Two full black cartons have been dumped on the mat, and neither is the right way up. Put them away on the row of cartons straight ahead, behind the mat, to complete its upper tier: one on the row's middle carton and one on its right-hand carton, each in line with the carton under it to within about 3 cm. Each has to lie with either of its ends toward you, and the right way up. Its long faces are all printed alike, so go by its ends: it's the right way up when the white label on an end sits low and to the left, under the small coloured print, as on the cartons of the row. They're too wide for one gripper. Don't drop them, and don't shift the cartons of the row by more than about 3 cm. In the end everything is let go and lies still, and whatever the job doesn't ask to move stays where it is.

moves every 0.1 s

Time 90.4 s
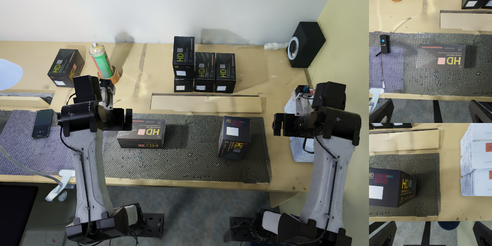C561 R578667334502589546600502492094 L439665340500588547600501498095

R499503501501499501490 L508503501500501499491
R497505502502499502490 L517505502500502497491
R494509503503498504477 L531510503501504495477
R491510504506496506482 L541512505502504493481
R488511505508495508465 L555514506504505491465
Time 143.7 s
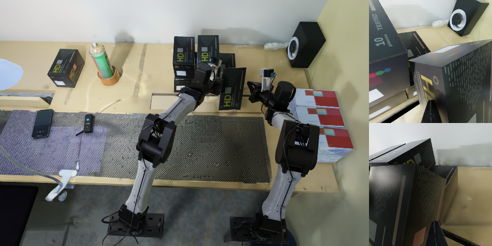C561 R566704411454523586588523542000 L535704413558546567580481444000

R505525485491499500500 L488524484495496501500
R504535478488498500500 L485527479493494501500
R496544472485496500500 L488523476494493500500
R490547469484495499500 L494519474495492498500
R486541472486495499500 L500514477496492497500
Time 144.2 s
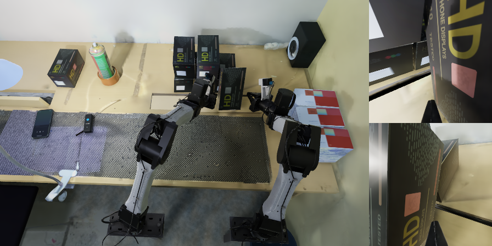C561 R567718403452536580587529539000 L529723405550557565585479452000

R485536474488496499500 L505512479496493497500
R487527480491497500500 L508504483498495497500
R487521484493497500500 L507500487498495497500
R489512490495497500500 L503495492499496497500
R490508492497498500500 L502491495500497497500
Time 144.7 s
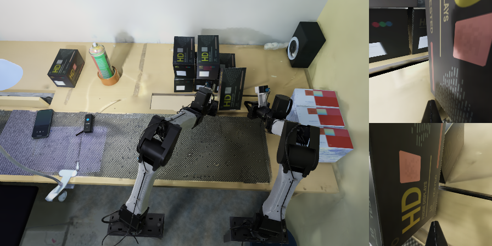C561 R566726398451543576587532538000 L530729400547560565588477458000

R491507494497498500500 L502490496501498498500
R491506494 L502490495
R491505495 L502490495
R491504495 L502491494
R493504496 L503490495
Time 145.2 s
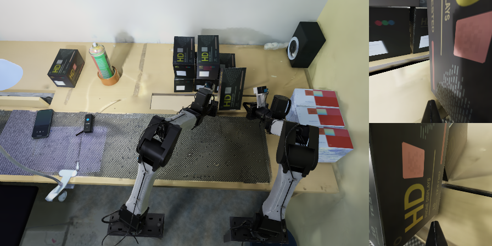C561 R564727397450544574586533539000 L530729400547559566588477459000

R496502497 L503490498
L501494499
hold
L499503500
L499503500
R500498500 L499503500
R501498500 L499503500
R501498500 L499502500
R501497501 L499503500
R500498501 L499502500
R501498501 L500502500
R501498501 L500502500
R493497501501498501500 L507501498
R485497501501496502500 L513499496
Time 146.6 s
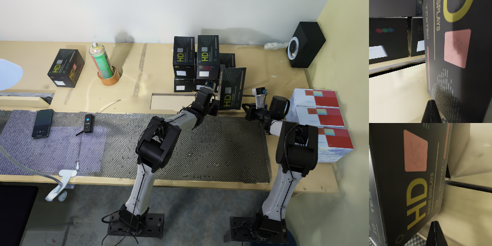C561 R563728396449545573586534539000 L531726399547558566588476459000

R474496498501492504500 L526495491500504498500
R465494495501489506500 L537491487500508495500
R465489495503487507500 L541482489503511492500
R461483494505485508500 L547473488505515489500
R462479495506485508500 L546467490507514488500
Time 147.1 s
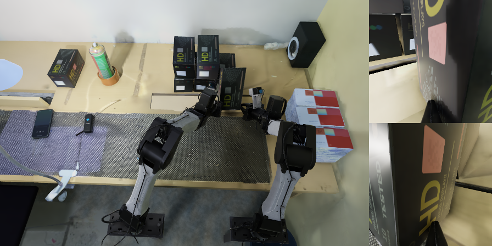C561 R559728396447545572584534542000 L534726397547558566588476458000

R463475496507486507500 L545461492508514488500
R464464493507486507500 L545450489509515488500
R464453491508487507500 L544439486511516487500
R464440489509488506500 L543427484513518486500
R464429489512488505500 L542415483515520485500
R464423496513488504500 L542411486517521484500
R463423501514487504500 L542414489517522485500
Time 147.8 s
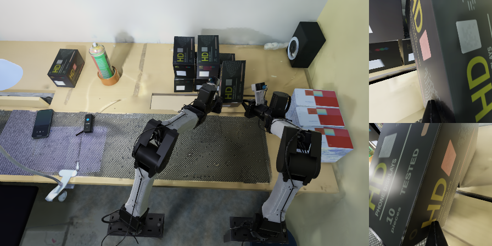C561 R559715394448542574585532542000 L534713397550553568586476455000

R462436514512486504500 L542431500515522486500
R461447526512486505500 L543444511514521488500
R459457536512486505500 L544456520514521489500
R457474540510485505500 L545474523513521491500
R455493535506485505500 L546494518509521493500
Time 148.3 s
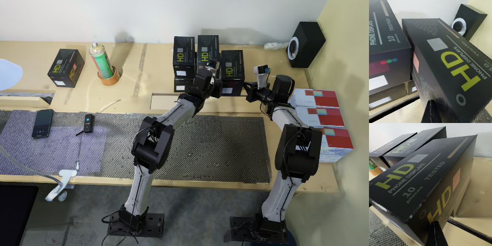C561 R559701408447535578585525546000 L534700410555540573583478449000

R454497530505485505500 L547498513508522493500
R455491520506485505500 L549492503507522493500
R454489513505485505500 L550490495506522493500
R462489507504487505500 L542492490505518495500
R470491504503490504500 L534494490504515496500
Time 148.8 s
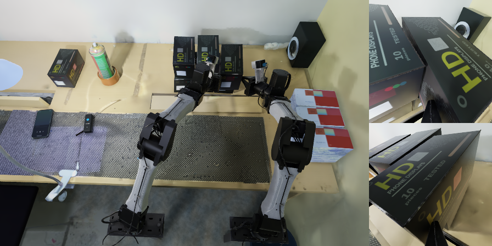C561 R559703416447533578585524547000 L534701419557537573582479447000

R483495505503495503500 L519500496503509497500
R496499508503500501500 L505505504503504498500
R506502509503501501500 L495508507502502499500
R516504510503503500500 L485511510502500500500
R514504509503503500500 L490512507
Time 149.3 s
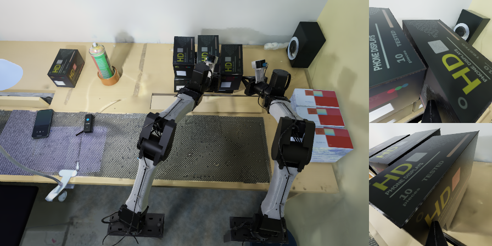C561 R560704417448533579585523547000 L533701420557536574582479446000

R511503508503502501500 L492513506
R509502508502502501500 L495511505
R508502507 L499510503
R508504507 L499510503
R508504507 L499511503
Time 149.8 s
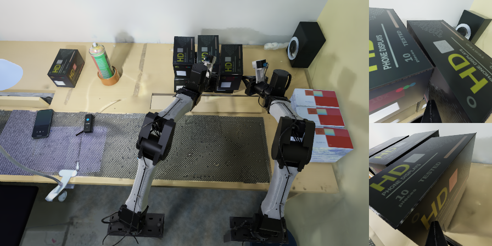C561 R561704418448532579585522547000 L532701421557535574582480446000

R507503506 L498511503
R504500504 L498511502
R501496502 L499509501
R499495501 L500504500
R499498500
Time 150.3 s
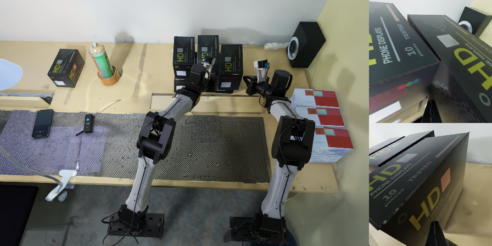C561 R562705419449531580586523546000 L532704421558536573582480446000

hold
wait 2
R503500488500503498500 L496499493
R507500477500507496500 L491497486
R503500461500513493500 L484491474
R500488454502518491500 L479470468504500498500
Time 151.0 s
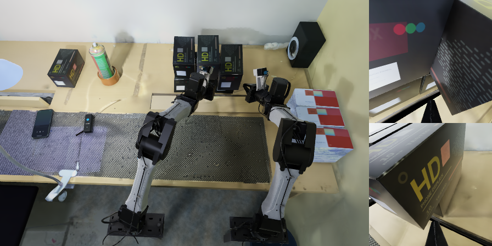C561 R563711410456537581589524538000 L528716414556544570582479447000

R488477461506522488535 L476446466509500496500
R473474471507523486535 L475436467512500495500
R463480489506525486540 L475441467511500495500
R465490501504527487526 L476452465509500496500
R482494514502527489518 L479462469507501497500
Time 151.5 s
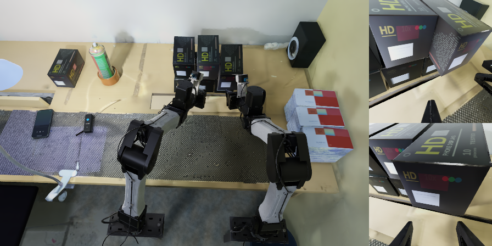C561 R546706402479539590598507519056 L517706399557540572582479447000

R499496521502526490505 L482466473506501498500
R512493530502521494500 L489469485506501498500
R517498530501516496500 L495472493505500498500
R515502527500510498500 L499476498505500498500
R511503526500506498500 L499479498504500498500
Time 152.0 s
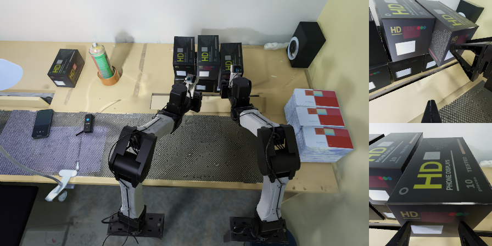C561 R546702414498534594600501502059 L513703395557539572582479446000

R507503526499503499500 L500479498504500498500
R508505526498503499500 L500479498504500498500
R509507525498503499500 L500480499504500498500
R509508525497502498500 L500486499
R508511515496502498500 L500494500
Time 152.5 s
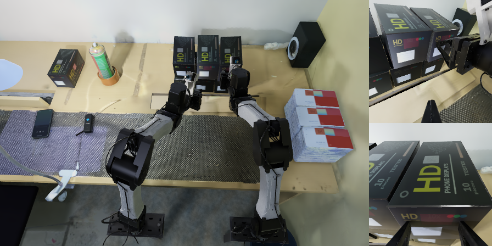C561 R546701425499533594600501500059 L513697394558535574581480445000

R507514506495501498500
R505517485494501498500 L500503500
R504520470493501498500 L500503500
R506513454493501498500 L492498493499500500529
R509490447 L485493486499500500529
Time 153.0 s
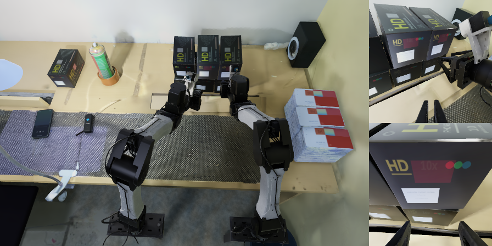C561 R548712419500543590600500500059 L513697394558535573581480445009

R511464452504501500500 L480489482499500500540
R510455458508501500500 L480484482500500500523
R508464469507501500500 L486488486500500501522
R506479476504501500500 L490497488499501501511
R505490485 L495504493498501502505
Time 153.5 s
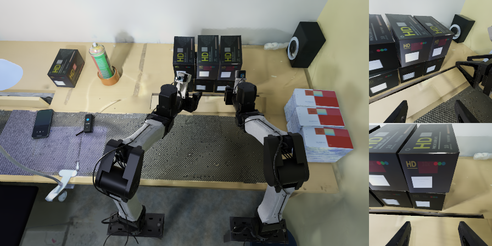C561 R550702403500540592600500500059 L506690388558532575581480445060

R504494490 L497508496497501502500
R503493493 L498506498498501502500
R502491494 L499505498
R502491494 L499505498
R502491494 L498505499
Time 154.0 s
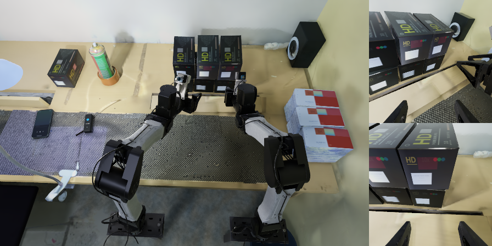C561 R550703402500541591600500500059 L506691388559533574581480445060

R502491496 L498504499
R502492498 L499503499
R502496499 L500502499
hold
R501502499
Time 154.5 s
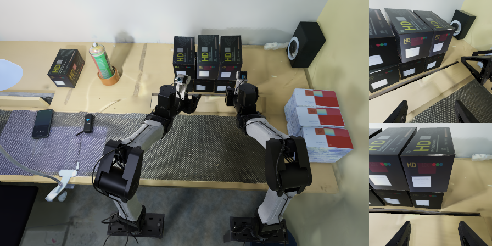C561 R550700401500539592600500499059 L505692387558535573581480445060

hold
hold
hold
hold
hold
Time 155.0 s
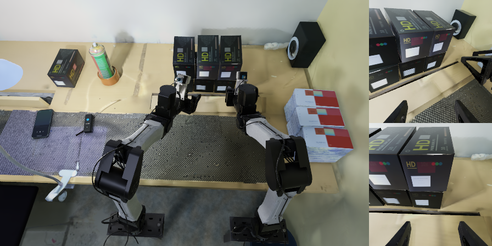C561 R550700401501539592600500499059 L505692387558535573581480445060

hold
hold
hold
hold
hold
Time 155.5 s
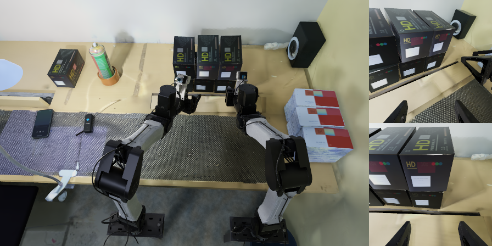C561 R550700401501539592600500499059 L505692387558535573581480445060

hold
hold
hold
hold
hold
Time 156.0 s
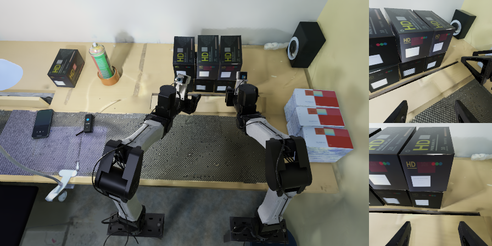C561 R550700401501539592600500499059 L505692387558535573581480445060

done
